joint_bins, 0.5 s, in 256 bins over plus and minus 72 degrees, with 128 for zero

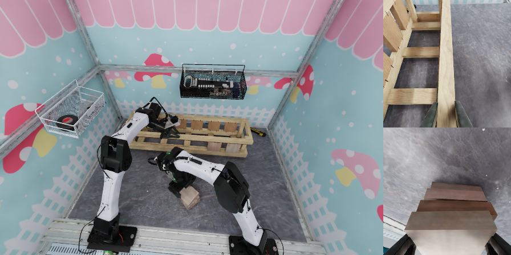R joints 58 123 103 -82 -1 6, 190 6 76, -14 -16 -98, 79 -62 -1, 77. L joints -11 132 125 -66 56 71, 459 70 175, -1 -84 -54, -100 1 -1, 19. Camera -105 -41 824, 70 4 -72, 7 -100 1

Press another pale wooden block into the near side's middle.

131 104 111 150 146 144 99 128 128 128 128 128 128 0
